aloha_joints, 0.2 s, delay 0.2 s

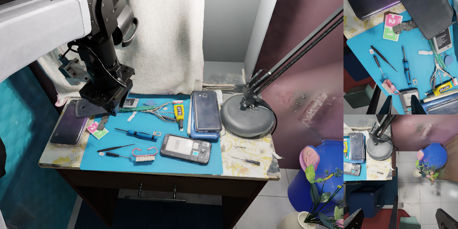R joints -13 76 98 -85 -5 -11, 270 -276 323, 47 -1 -88, -1 -100 0, 95. L joints -12 114 100 -73 -2 -79, 384 156 129, 4 2 -100, 92 -39 3, 26. Camera 50 -4 546, 61 6 -79, 8 -100 -2
[-0.208, 1.994, 1.746, -1.282, -0.030, -1.384, 0.28, -0.224, 1.328, 1.712, -1.478, -0.094, -0.200, 1.00]

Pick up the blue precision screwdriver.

[-0.237, 2.120, 1.713, -1.172, 0.005, -1.577, 0.25, -0.224, 1.328, 1.712, -1.478, -0.094, -0.200, 1.00]
